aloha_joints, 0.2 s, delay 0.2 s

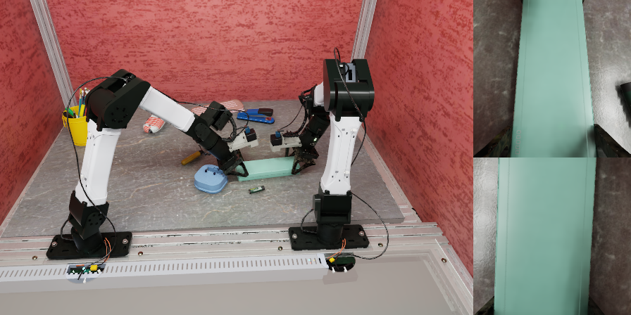R joints -5 101 58 -49 -23 -105, 289 -259 22, 0 40 -92, 99 14 6, 67. L joints -49 114 69 -8 21 27, 268 -99 31, 8 -65 -76, -99 -13 1, 66. Camera -600 -36 732, 79 -4 -61, -5 -100 0
[-0.854, 1.996, 1.199, -0.143, 0.367, 0.480, 0.70, -0.084, 1.762, 1.008, -0.847, -0.402, -1.827, 0.71]

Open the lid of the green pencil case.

[-0.773, 2.096, 1.367, -0.380, 0.670, 0.405, 0.60, -0.084, 1.763, 1.014, -0.852, -0.402, -1.827, 0.67]
